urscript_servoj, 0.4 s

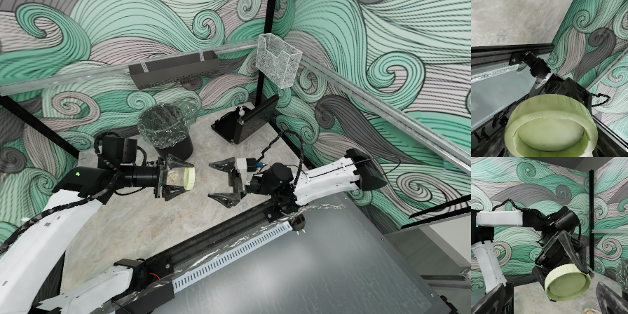R joints 68 44 12 55 -1 1, 104 -30 313, 32 86 39, 94 -35 0, 95. L joints -33 70 67 -50 57 -77, 156 34 285, -17 -88 -43, 47 -46 75, 77. Camera -119 0 720, 53 -24 -81, -42 -91 0
servoj([1.1876, 0.7766, 0.2094, 0.9655, -0.0096, 0.0111]) # right
rq_move(3) # right
servoj([-0.5728, 1.2222, 1.1739, -0.8648, 0.9936, -1.3358]) # left
rq_move(50) # left

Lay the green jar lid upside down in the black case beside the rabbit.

servoj([1.1895, 0.7723, 0.2089, 0.9607, -0.0125, 0.0116]) # right
rq_move(0) # right
servoj([-0.6119, 1.1780, 1.1366, -0.7089, 1.1580, -1.3104]) # left
rq_move(158) # left
